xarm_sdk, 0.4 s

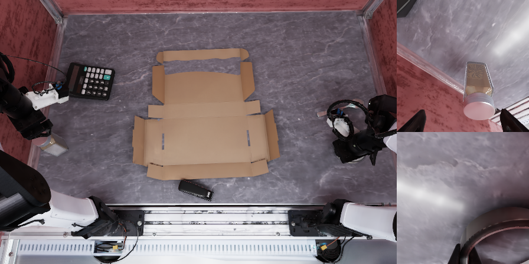R 203 -380 20, 3 0 -100, 34 -94 1, 9. L 262 481 143, -1 13 -99, -77 -63 -7, 81. Camera 19 38 786, 31 1 -95, 0 -100 -2
right.set_servo_cartesian([203.3, -380.4, 19.7, 179.5, -1.8, 20.1])
right.set_gripper_position(80)
left.set_servo_cartesian([261.7, 480.6, 143.4, -175.8, 5.9, -50.4])
left.set_gripper_position(739)

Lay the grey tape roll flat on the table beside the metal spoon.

right.set_servo_cartesian([203.6, -379.9, 19.7, 179.7, -1.9, 20.1])
right.set_gripper_position(0)
left.set_servo_cartesian([247.5, 480.0, 139.9, -179.3, 7.9, -50.5])
left.set_gripper_position(727)
